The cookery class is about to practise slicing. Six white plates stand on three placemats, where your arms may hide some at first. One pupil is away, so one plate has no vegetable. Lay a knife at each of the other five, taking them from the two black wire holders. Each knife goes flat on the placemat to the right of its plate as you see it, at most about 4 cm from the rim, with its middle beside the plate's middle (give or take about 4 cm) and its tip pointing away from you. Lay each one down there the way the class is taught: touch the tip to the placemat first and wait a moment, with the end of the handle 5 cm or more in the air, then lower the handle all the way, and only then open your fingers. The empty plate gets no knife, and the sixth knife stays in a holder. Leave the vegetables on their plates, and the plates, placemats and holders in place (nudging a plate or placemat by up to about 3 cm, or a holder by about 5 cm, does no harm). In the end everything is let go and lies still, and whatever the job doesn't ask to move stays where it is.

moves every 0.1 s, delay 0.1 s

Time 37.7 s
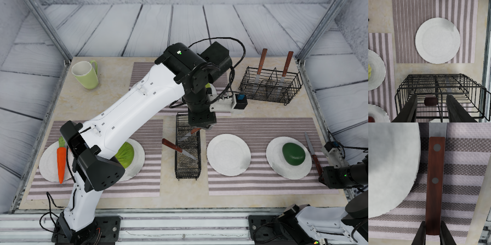C562 R622675288496599511600504503016 L519627318531595500501499400039

R506506503497502497500
R506505503497502497500
R506505503496501497500
R506506503495501498500
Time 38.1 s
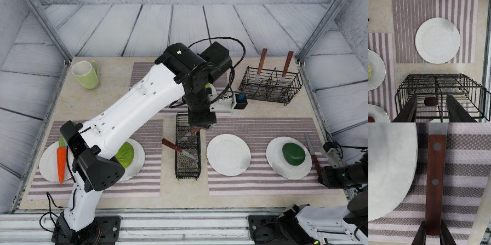C562 R622676287497600508600503502016 L519627318531595500501499400039

R506506503496501498500
R506506503497502498500
R506506503
R506506503
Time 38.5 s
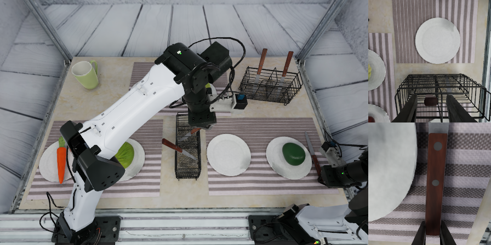C562 R622676287497600505600503502016 L519627318531595500501499400039

R506506503
R506506503
R506506503
R506506503
R506506503
R506506503
R506506503
R506506503
R506506503
R506506503499501499514 L500500500500500500495
R506506503499501499513 L500500500500500500495
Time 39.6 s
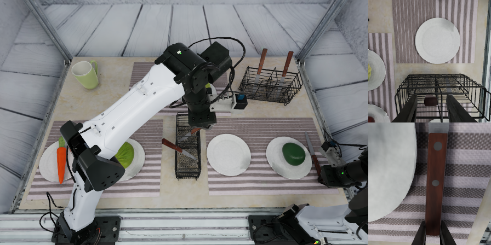C562 R622676287497600505600503502019 L519627318531595500501499400038

R507506503499501498508 L500500500500500500492
R509506503500502497500 L500500500500500500492
R509506503500502497500 L500500500500500500492
R509506503500501497500 L500500500500500500492
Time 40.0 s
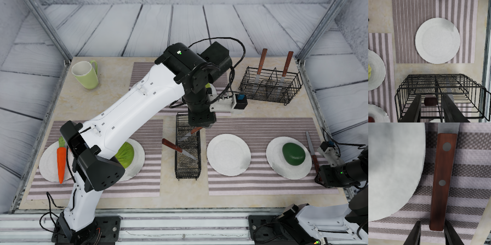C562 R621676287495600504600505503029 L519627318531595500501499400027

R509506503500501497500 L500500500500500500492
R509506503500501497500 L500500500500500500492
R509506503500501497500 L500500500500500500492
R509506503500501497500 L500500500500500500492
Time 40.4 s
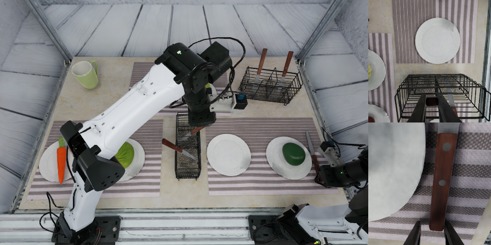C562 R621676287495600504600505503029 L519627318531595500501499400016

R509506503500501497500 L500500500500500500493
R509506503500501497500 L500500500500500500495
R509506503500501497500 L500500500500500500495
R506492502 L497489501500497497506
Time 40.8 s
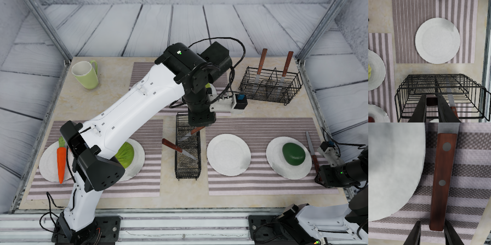C562 R621676287495600504600505503029 L519627318531595500501499400016

R503479500500500498500 L495478502501495493500
R504458505502500497500 L490460504501490488500
R505438511504501497500 L486444505502486483500
R504432527508502497500 L483434505503484481500
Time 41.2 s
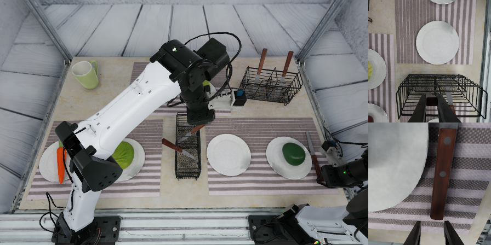C562 R621670287496600503600504503029 L518623319536593501505499400016

R497437537509503499500 L483432504503483480500
R486447547510503502500 L485436502503483480500
R483451553512505503500 L486438503503482480500
R483459551513506503500 L487443503503483481500
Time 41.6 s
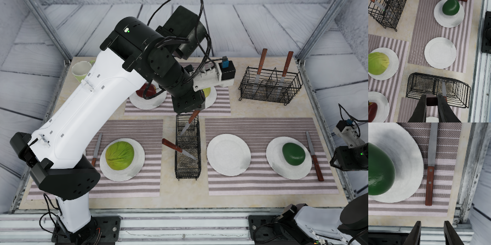C562 R622652298501599511600498504029 L512604319551585511521500402016

R485467548512507503500 L488447504503483483500
R485473545511507503500 L490451505503484484500
R485475547511506502500 L491456509504484485500
R484475549512506501500 L489461512505484485500
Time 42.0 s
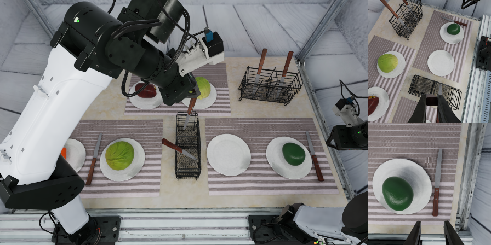C562 R617642312501598519600499501029 L508588319561576522536497407016

R484475550513506501500 L488462515506484485500
R483476552513506501500 L488470523507483486500
R483477552513506501500 L489477530508482487500
R483478554514505500500 L490484536508481488500
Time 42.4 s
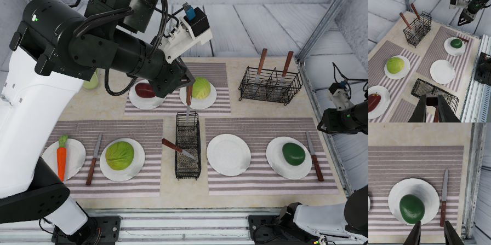C562 R610638324501597525600500499029 L504581322566568532548495412016

R483478554515505500500 L491491545509480489500
R484477555515506499500 L491493552511480489500
R484476556515506499500 L490496556512480490500
R485476556515506499500 L490497557513480490500
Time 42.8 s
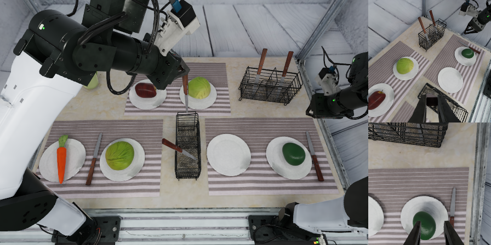C562 R603635334501595531600500497029 L502584331564564543560494420016

R485476555515506498500 L490497555514481490500
R484476554515506498500 L489497554515481490500
R490478543514505499500 L491489541514485491500
R489478544514505499500 L490489540514485491500
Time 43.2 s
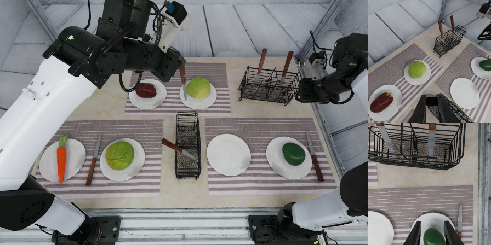C562 R596632347501593538600500496029 L499591345558560555571495430016

R488477546514505499500 L490492542514485492500
R484475553516505498500 L487501547514483492500
R486478545514504499500 L488498538512486494500
R486478543514505499500 L488501540512486494500
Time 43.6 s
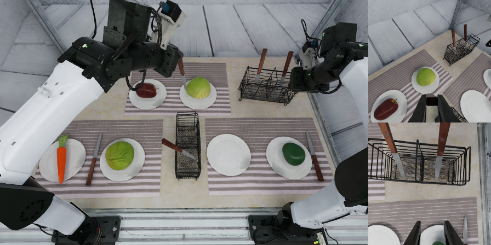C562 R590630357503590544600500494029 L497595356553553566579497439016

R486476546515505499500 L489504543512486494500
R482474552517505499500 L488514549512484494500
R484477544515504499500 L489514541509486495500
R486477542515504499500 L489516541509486496500
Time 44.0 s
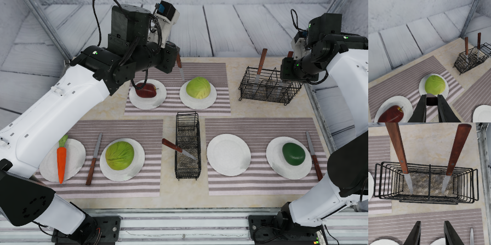C562 R586628365505587549600499492029 L495598363549547573584498445016

R488476542515505499500 L487514542511485495500
R485474547516505499500 L485516546513484495500
R486477539514504500500 L486514538510486496500
R487479535514503500500 L486515538510486496500
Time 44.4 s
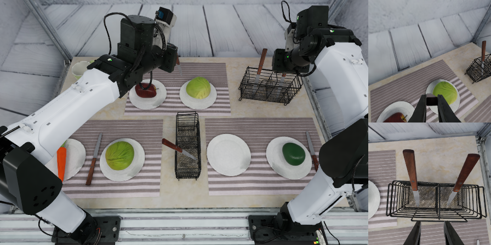C562 R582626374507584554599498490029 L493606373542543580588499453016

R489479533513504500500 L485514539512485495500
R488477537514504500500 L483519543513484495500
R489478533513503500500 L484517535510486496500
R490480529513503500500 L484518532510486496500
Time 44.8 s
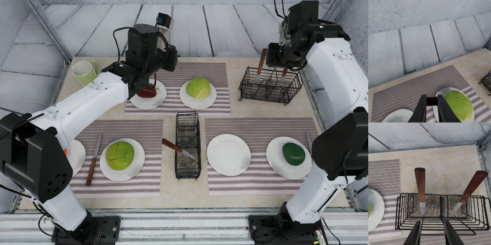C562 R578624380508582557599498488029 L491613382535537586593500462016

R491480527512503500500 L485514529511487496500
R491478528513503500500 L485514529511488496500
R491479528513502501500 L485517527509488497500
R493481523511502501500 L486511519507490497500
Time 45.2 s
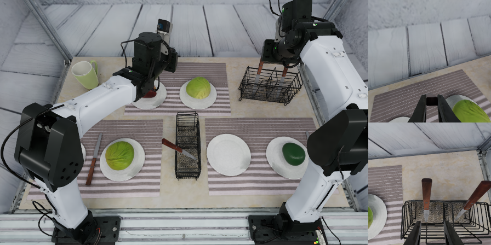C562 R576624383510580559599497487029 L489620389529532590595501469016

R495481520510502501500 L488508514507492497500
R496481519510502501500 L489507511507493497500
R496483516509501501500 L489509511506493497500
R496484516509501501500 L489514511504493498500
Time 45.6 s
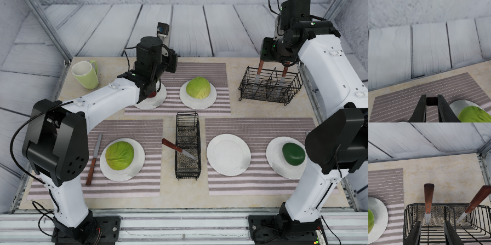C562 R576623385510579561599498487029 L489623392526528592596501473016

R496484516509501501500 L489514510504493498500
R496485514508501501500 L489513509504494498500
R497489510506501500500 L489512509504494498500
R499494506504501500500 L489511509504494498500
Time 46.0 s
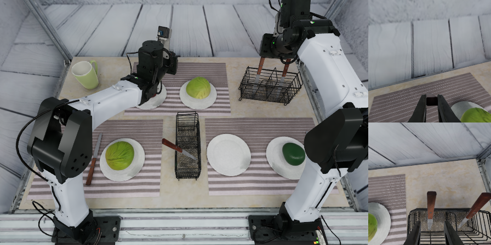C562 R575620388510575565599499486029 L488626393525528593596501474016

R501499502 L489508508503494498500
R501501500 L489506507503494498500
R501502499 L489505506503495498500
R501504498 L489505506503495498500
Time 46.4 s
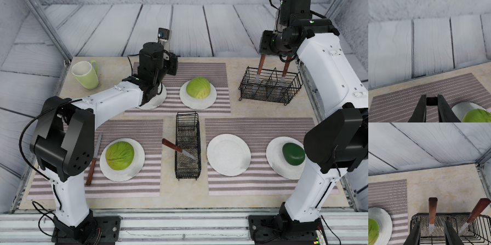C562 R574618389510573568599500485029 L488627394524527593597501474016

R501504498 L489506505503495499500
R500504498 L490506505502495499500
R501504498 L491505504502496499500
R501503498 L494502503502497499500
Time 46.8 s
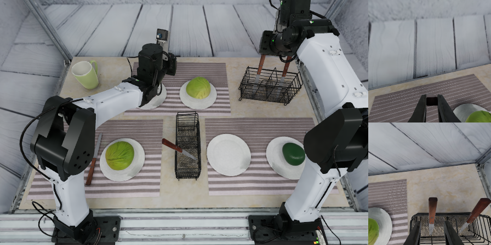C562 R574619389510573567599500485029 L486629395522526594597501477016

R501501498 L497499502
L500497501
L501498500
hold
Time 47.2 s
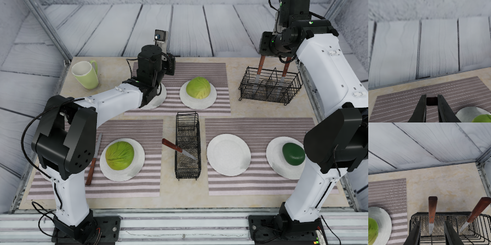C562 R574619389510574567599499485029 L485628395520524595598500479016

hold
hold
R500504503498500500511 L501506498
R501508507497500500511 L501511497
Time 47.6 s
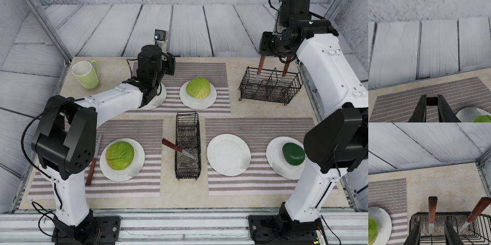C562 R574619389510574567599499485031 L485628395520524595598500479016

R503514515496500501506 L500516491
R504520520495499501500 L499518487
R504523522494499501500 L498515482
R505524521493499502500 L498508479
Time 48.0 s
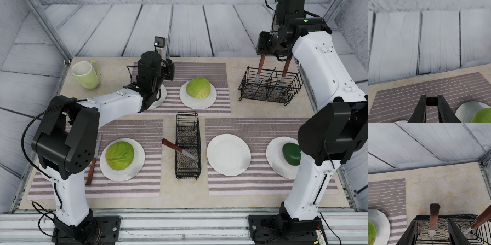C562 R575625394511577563599499485039 L484634393520523595598500480016

R504515513495499502500 L497509475
R501508505496498502500 L497509473497501501500
R500502498497498501500 L500506477497501501500
R499498500 L500502481
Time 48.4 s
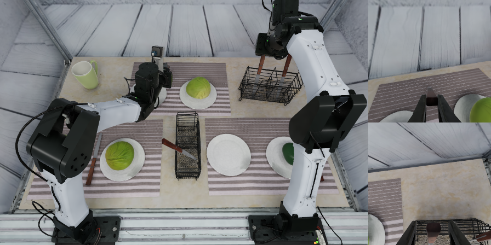C562 R576629397511579560599498484039 L482638386519523595598500480016

L502497487
L502495490
R499500502 L502493492
L502493493
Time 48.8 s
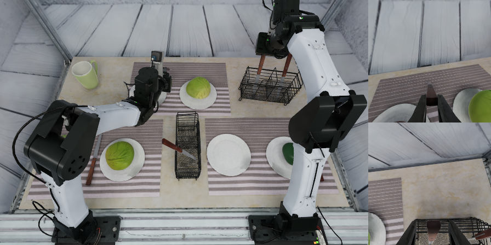C562 R576628397510580560599499485039 L482640385519524595598500480016

L502493493
L502493493
L503494493
L502495496
